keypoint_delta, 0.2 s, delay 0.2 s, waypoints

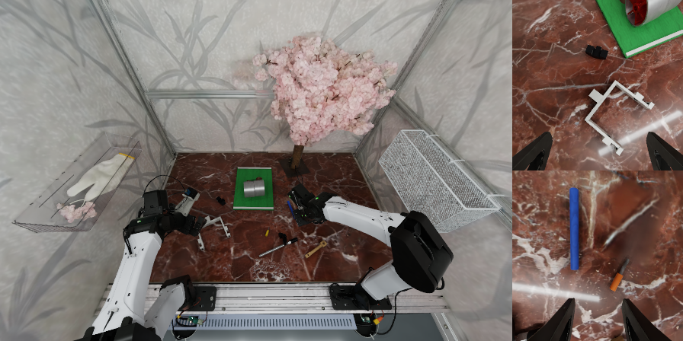R 208 727 342, 10 94 33, 94 -20 26, 44. L -246 644 303, 24 82 52, 91 0 -42, 96. Camera 797, 0 77 64, 100 0 0

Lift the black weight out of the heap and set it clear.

R439496480549514409495502511 L501499500498502501497500500
